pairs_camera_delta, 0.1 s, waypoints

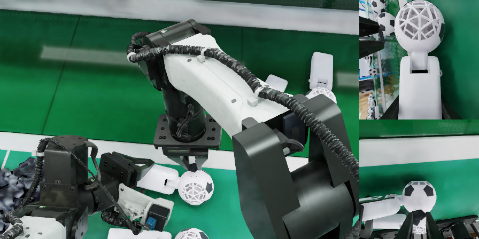R 24 75 681, 12 69 72, 98 1 -17, 17. L -62 100 714, 61 -15 78, -24 90 36, 44. Camera 709, 0 -52 -85

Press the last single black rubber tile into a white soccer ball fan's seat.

R: position x=-2 y=+2 z=-9 rotation rx=-1.4 ry=+0.5 rz=+0.7 grip=-17 | L: position x=+0 y=+0 z=+0 rotation rx=-0.2 ry=-0.3 rz=+0.4 grip=-44
